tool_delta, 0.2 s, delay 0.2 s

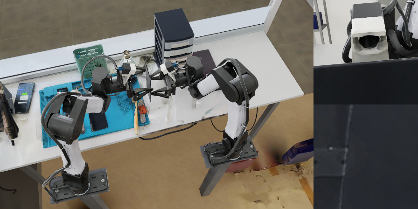R -21 943 647, -97 1 -23, -23 2 97, 72. L -38 901 646, 98 -1 21, 21 3 -98, 91. Camera 1106, 0 86 51, 100 0 0

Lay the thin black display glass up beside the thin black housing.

R502500500500500499489 L493501500500499498464
